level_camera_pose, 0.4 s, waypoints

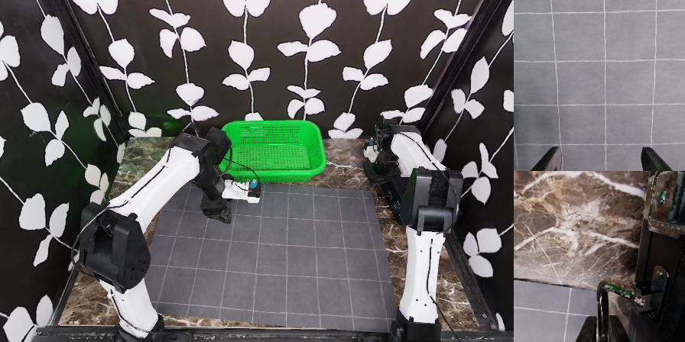R 395 810 608, 4 99 9, 99 -6 13, 9. L -78 690 428, 30 95 -4, -9 -1 -100, 64. Camera 860, 0 77 63, 100 0 0
R599703402504599509599494513009 L480673357530595496491499400064

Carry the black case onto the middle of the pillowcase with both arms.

R566701374505599511600495498000 L480673357530595496491499400065
